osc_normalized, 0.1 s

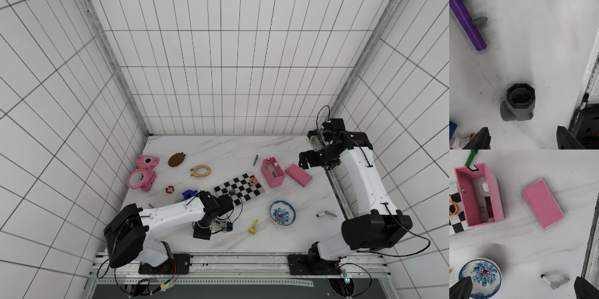R 330 -305 258, 34 4 -94, 13 -99 0, 93. L 121 156 73, 1 18 -98, -100 7 0, 62. Camera -119 57 882, 64 1 -76, 0 -100 0

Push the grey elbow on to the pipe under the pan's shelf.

[0.000, 0.000, 0.000, 0.000, 0.000, 0.000, -1.00, 0.002, 0.003, -0.033, 0.000, 0.000, 0.000, -0.31]
